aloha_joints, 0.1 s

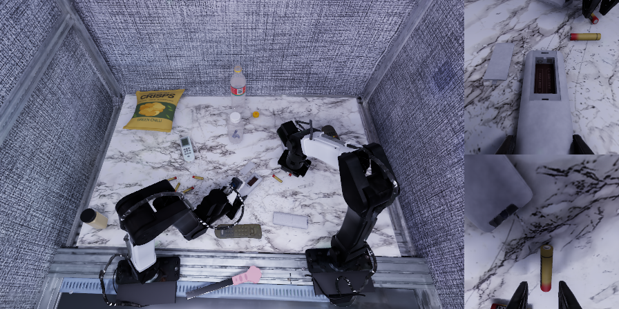R joints 19 106 66 -47 3 54, 320 -206 27, 8 -5 -100, -57 -82 -1, 26. L joints -54 109 23 56 -6 -3, 242 -1 13, 59 -63 -51, -73 -68 0, 44. Camera -100 20 882, 51 0 -86, -5 -100 -3
[-0.948, 1.906, 0.404, 0.980, -0.112, -0.050, 0.48, 0.334, 1.855, 1.151, -0.813, 0.053, 0.936, 0.28]

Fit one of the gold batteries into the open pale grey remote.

[-0.948, 1.906, 0.404, 0.980, -0.112, -0.050, 0.22, 0.332, 1.853, 1.146, -0.810, 0.053, 0.935, 0.27]
